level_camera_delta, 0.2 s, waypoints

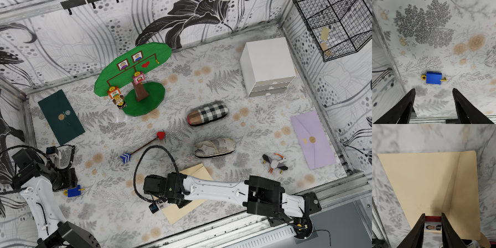R -17 1072 61, 6 100 0, -53 3 85, 31. L -424 1029 91, 0 100 3, 97 -1 23, 67. Camera 1112, 0 96 28, 100 0 0

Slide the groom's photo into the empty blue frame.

R497482500500500504469 L502516492495501498501
